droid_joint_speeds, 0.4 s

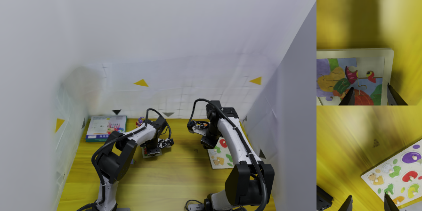R joints -2 88 77 -78 1 -57, 265 -240 164, 2 0 -100, 82 -57 2, 38. L joints -34 116 77 -52 1 47, 299 26 20, -1 0 -100, -99 -15 1, 39. Camera -77 23 903, 62 -4 -78, -5 -100 2

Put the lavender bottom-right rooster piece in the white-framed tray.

[0.00, 0.00, 0.00, 0.00, 0.00, 0.00, 0.59, 0.06, -0.26, 0.01, -0.14, 0.01, -0.30, 0.52]
